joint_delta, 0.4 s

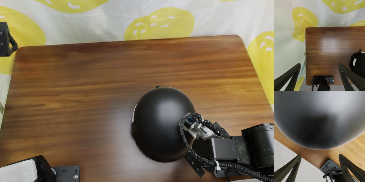R joints 86 53 38 -61 14 45, 52 -145 95, 25 21 -95, 63 -78 0, 94. L joints 13 77 99 -84 6 10, 273 354 314, 47 0 -88, 1 -100 1, 94. Camera -31 60 674, 43 -7 -90, -8 -100 4

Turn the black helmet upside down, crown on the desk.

R514490486507526521500
